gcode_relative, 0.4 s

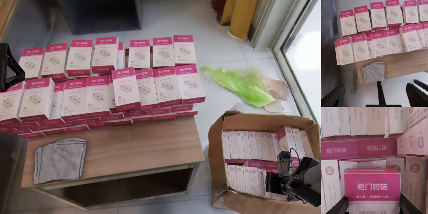R 276 -396 -287, 34 -2 -94, -10 -100 -1, 60. L 274 299 325, 48 1 -88, 1 -100 -1, 92. Camera 52 -5 609, 51 6 -86, 6 -100 -3

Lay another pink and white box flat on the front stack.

T1 G91 G1 X13.2 Y2.7 Z76.2 A-0.2 B0.3 C0.0 S54.2
